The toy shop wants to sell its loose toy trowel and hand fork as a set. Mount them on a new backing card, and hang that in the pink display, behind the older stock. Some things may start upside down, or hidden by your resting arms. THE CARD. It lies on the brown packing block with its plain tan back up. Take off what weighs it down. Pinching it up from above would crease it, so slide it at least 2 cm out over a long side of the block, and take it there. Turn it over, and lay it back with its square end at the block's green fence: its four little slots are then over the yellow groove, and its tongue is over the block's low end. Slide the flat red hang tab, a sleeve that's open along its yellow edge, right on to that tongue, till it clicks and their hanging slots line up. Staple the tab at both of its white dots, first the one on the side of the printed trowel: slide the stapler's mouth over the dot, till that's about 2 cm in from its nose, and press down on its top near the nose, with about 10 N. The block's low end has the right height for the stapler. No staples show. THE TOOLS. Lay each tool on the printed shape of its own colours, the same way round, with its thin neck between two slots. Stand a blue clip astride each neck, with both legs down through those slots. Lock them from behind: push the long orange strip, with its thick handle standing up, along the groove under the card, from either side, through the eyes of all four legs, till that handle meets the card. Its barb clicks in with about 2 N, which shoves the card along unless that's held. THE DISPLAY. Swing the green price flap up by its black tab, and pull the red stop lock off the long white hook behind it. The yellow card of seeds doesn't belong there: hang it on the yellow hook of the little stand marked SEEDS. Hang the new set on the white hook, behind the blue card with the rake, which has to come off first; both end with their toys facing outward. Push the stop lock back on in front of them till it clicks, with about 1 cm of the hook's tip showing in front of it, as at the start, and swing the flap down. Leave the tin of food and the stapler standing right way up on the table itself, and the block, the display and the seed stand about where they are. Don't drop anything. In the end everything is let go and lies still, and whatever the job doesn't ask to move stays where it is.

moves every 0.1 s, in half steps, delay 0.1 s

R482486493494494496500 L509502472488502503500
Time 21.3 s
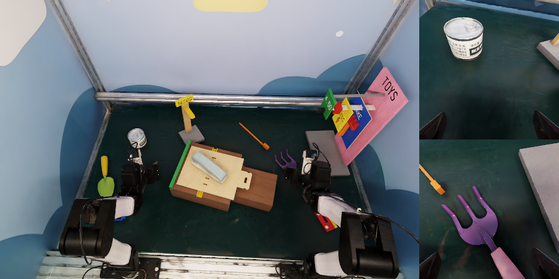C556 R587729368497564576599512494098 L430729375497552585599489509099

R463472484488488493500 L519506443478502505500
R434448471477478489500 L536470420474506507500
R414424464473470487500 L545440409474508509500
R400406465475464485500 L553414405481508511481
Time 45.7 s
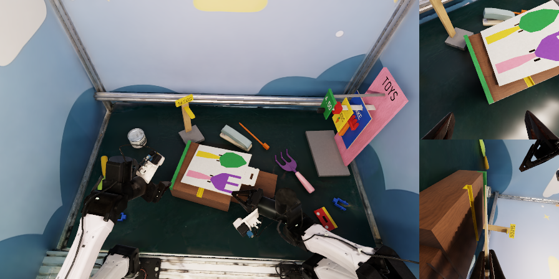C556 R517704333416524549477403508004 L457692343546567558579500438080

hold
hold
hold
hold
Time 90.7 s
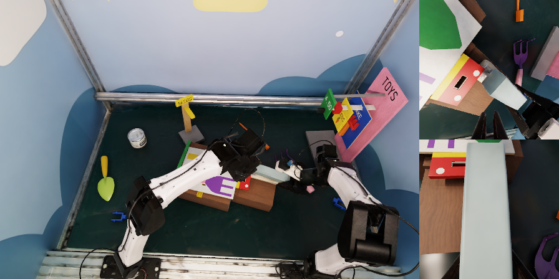C556 R564718352434570525531496595044 L535699352542587525577451542010

R550514459488494497490 L494528460494502502500
R550518459488494497490 L492538460492502504500
R530518462488494497490 L497530472494502502500
R514518463486494499490 L499522484
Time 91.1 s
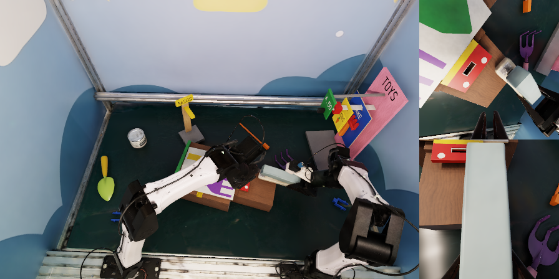C556 R573718350435571526532495595044 L533701346541588523578453542010

R495514434486494499490 L504512494
R487510405484494499490 L504512496
R472508393484496497490 L504514496
R460508396484496497490 L502514496
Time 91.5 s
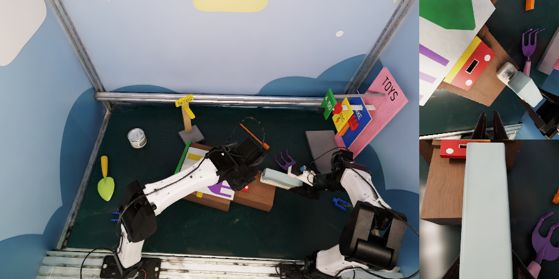C556 R573718345435572525530494595044 L533701345541588522578453542010

R458516422484498499490 L502512496
R457526442482500501490 L504508496
R460534460480502501490 L504502496
R465536474484502501490 L504500496
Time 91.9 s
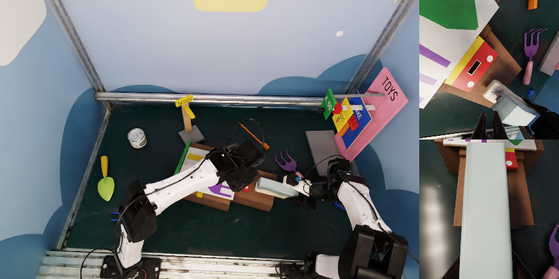C556 R566716337435572524529494596044 L533703345541588522578453542010

R477530479486502501490
R491526480488504499490
R499522480488504499490
R501522476488502499490
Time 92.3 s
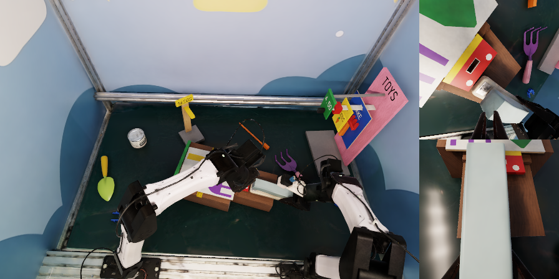C556 R562718337434571523529497596044 L533703344542588522578453542010

R501522474488500497490
R499522472488500497490
R501520476490500497490
R501514480492500498490
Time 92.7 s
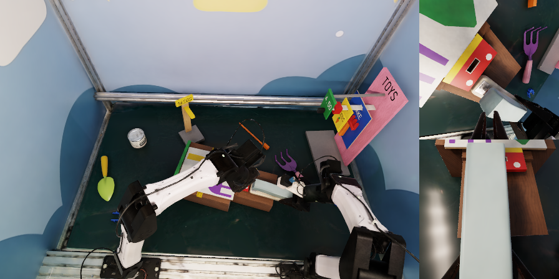C556 R562719336434572522530498595044 L533703344542588522578453542010

R501506488
R502502494
R502500496
hold
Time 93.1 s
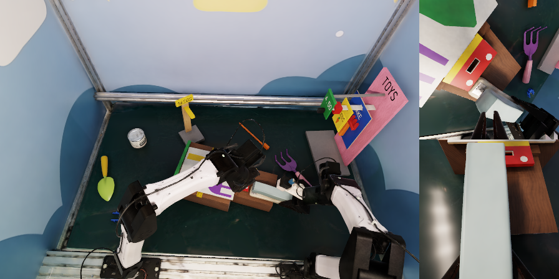C556 R562720334434573520530501595044 L533703344542588522578453542010

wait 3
R498500504
R497498510500498498490
R497496514
R495494520502496498490
R495494526
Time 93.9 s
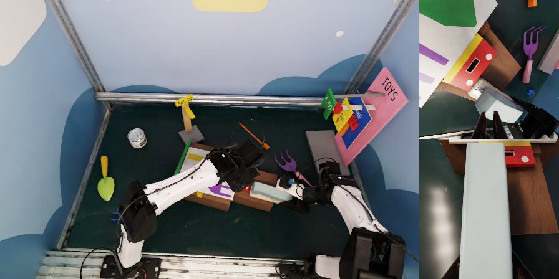C556 R562720334434573520529501596044 L533703344542588522578453542010

R491494528
R490496531
R487496529504498500490
R487500527502498500490 L500506502
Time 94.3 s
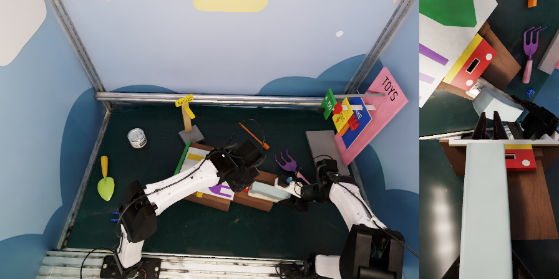C556 R561720335434573518527501596044 L533703344542588522578453542010

R489504521 L502510504
R487506517500502502490 L502514504500498502500
R487510513 L504518506
R485508513 L504520506
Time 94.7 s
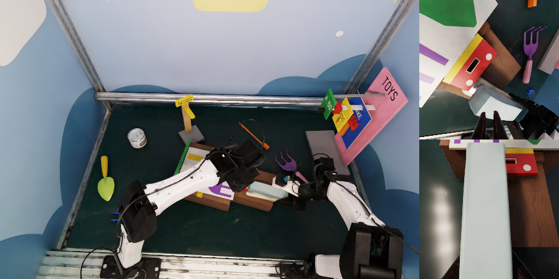C556 R559720336434573517526501597044 L533703344542588522578453542010

R483508513502502504490 L506518508
R481506513 L507518510500496502500
R479506515 L509518512
R479504515 L511520513502496500500
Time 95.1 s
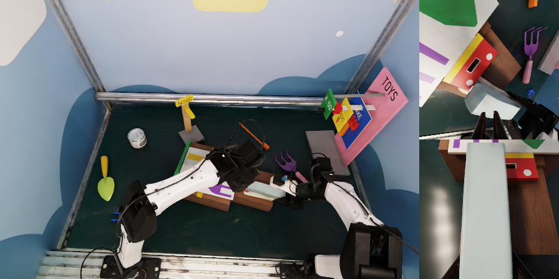C556 R557720337433572517526501597044 L533703344542588522577453543010

R483504515502502502490 L511518513
R489504515 L511520513
R495504514 L509520512
R497504514 L507522512
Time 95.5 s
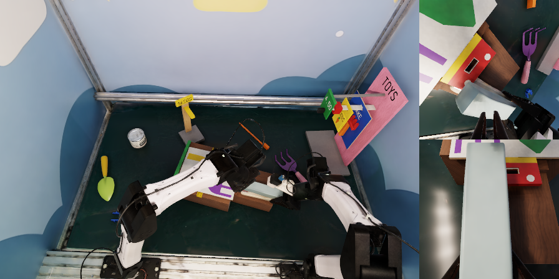C556 R554720337433572516526502597044 L534702345543588522576452543010

R497504512 L507522512
R497504512 L507522510
R497504512 L505522510
R499504510 L504522506
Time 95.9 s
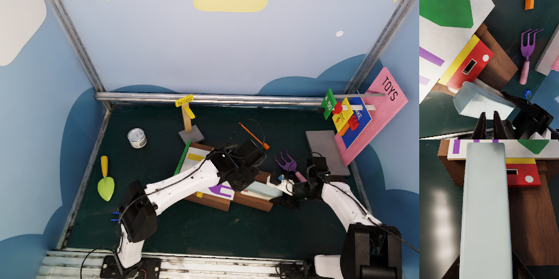C556 R554721338433572517526502596044 L534703345543587523576451543010

R498502506 L502516504
L500506502
hold
hold
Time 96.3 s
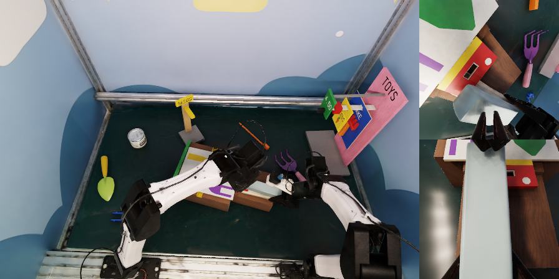C556 R554721339432572518527501596044 L535705346541588523577453543010

hold
L492498496498498496500
L484500493496500492500
L482502493495500490500
L485496491495500488500
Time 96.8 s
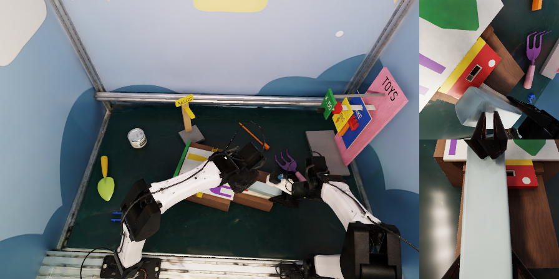C556 R554721339432572518527501596044 L534707346542588523576452543010

L485498491494500494500
L486498493494500498500
L475530485487500511500
L463560478479500521500
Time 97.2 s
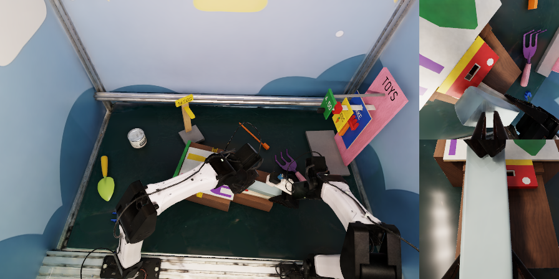C556 R554721339432572518527501596044 L534707346545586524574449543010

L453572476477498527500
L443586473476498533500
L434596467474498537500
L426608460470498542500
L418620456466498548500
L409632451465498552500
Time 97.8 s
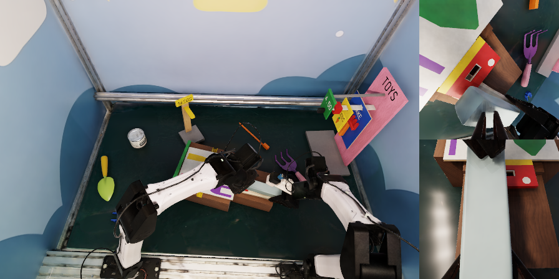C556 R554721339432572518527501596044 L534707346545586524574449543010

L407640447461498556500
L403650443459498558500
L403654441459498560500
L403660439457500562500
L403660439457500562500
L403660439457500562500
L403658439457500562500
L403658439457500562500
L403658439457500562500
L403658439457500562500
L403658439457500562500
L403658439457500562500
L419620448467500552500
L436580459474500541500
L452546468482500531500
L467514482487498523500
L482484491495498512500
L498454500502500502500
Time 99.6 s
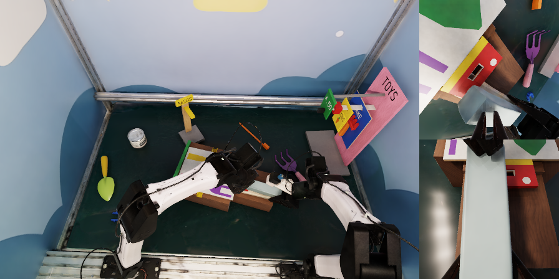C556 R554721339432572518527501596044 L533707345543587523575452544010

L508444506506500496500
L521434511509500489500
L514452507508500494500
L506474502
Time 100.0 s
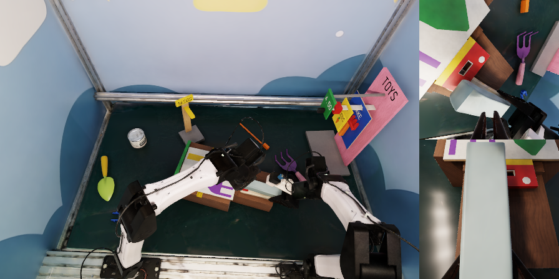C556 R554721339432572518527501596044 L535700347545586525574448543010

R522496497504496500490 L490484493494500508500
R542490492506492502490 L481482487489500517500
R557490481506490502490 L448444497493506510500
R565490475504488502490 L412414505496510504500
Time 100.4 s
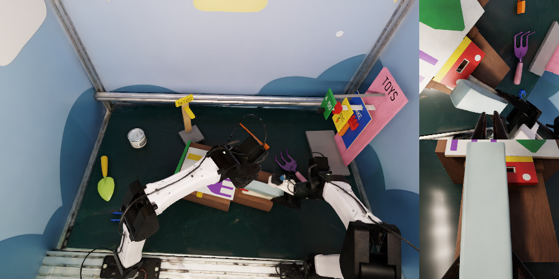C556 R557721338433572518526500597044 L535697347543587525575450543010

R567492472500492500490 L362452505495520510500
R567492474496496498490 L326480509493526512500
R561460483502500498490 L308508504493528516540
R552430491506500496490 L312528500489530519540
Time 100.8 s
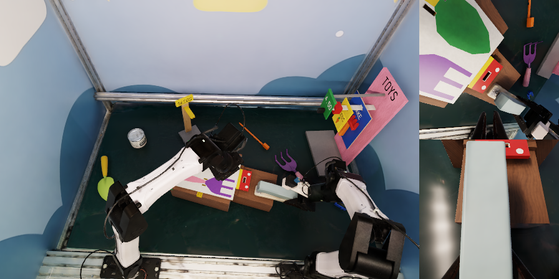C556 R569721336434573518526500597044 L515694351538590520580457542019

R505408548502516506490 L324530501491530518524
R459398600495532516490 L326528503491530517505
R425410640499534516490 L326522503493528514500
R417424665507532514490 L328518503493528512500
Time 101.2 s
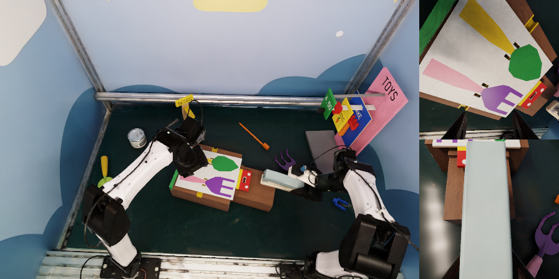C556 R570710345437574523532497595044 L485702356529595512586469539053

R417452677511532511490 L328526505489528515500
R424466684515532509490 L328536505485526517500
R424486684517532509490 L328530511487526517500
R426498684520530509490 L329528517487524519500
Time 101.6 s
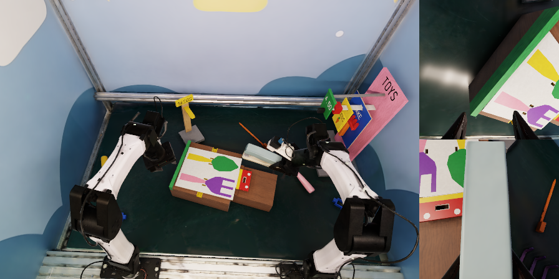C556 R554707367437573527540500592044 L456706361522597508590477536053

R427518672518526509490 L327526517487524519500
R427532664518522509490 L327518519489522519500
R430542654518518507490 L327518515489520517500
R432546646520516507490 L326520511485518517500
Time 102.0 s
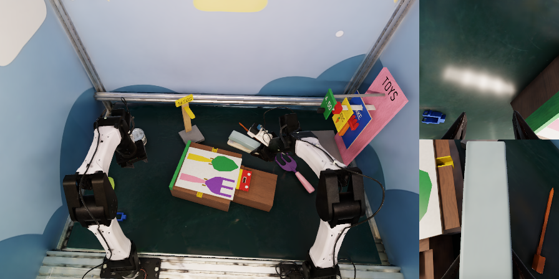C556 R541720387439574530548504588044 L427713368513599502593487534053

R445534631522514509490 L330522513485514515500
R456520616524514509490 L333522517487510513500
R474512583525510511490 L350526512487510511500
R485510561523508511490 L364532509486508509500
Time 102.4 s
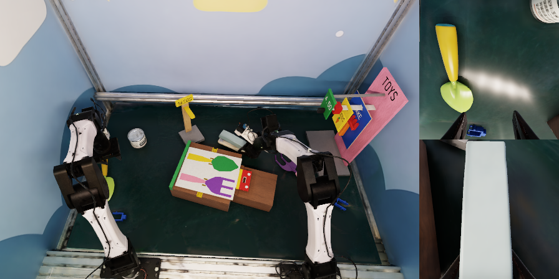C556 R532736399441575530552507585044 L398718374505600499594496533053

R492492546522504509490 L420546496488508505500
R496486536518504507490 L467556488488508501500
R500484530516502505490 L499538484492508498500
R499482526514502505490 L505520490494506496500
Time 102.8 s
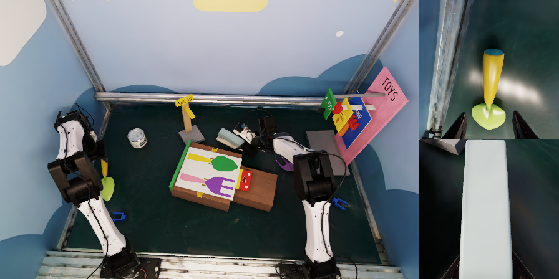C556 R531739403440572534553505584044 L384726375501600494595501533053

R499482526514502505490 L504508494496504498500
R499482526514502505490 L506504492496504496500
R499482526514502503490 L505504490494504496500
R501482522512502503490 L507504488494502496500
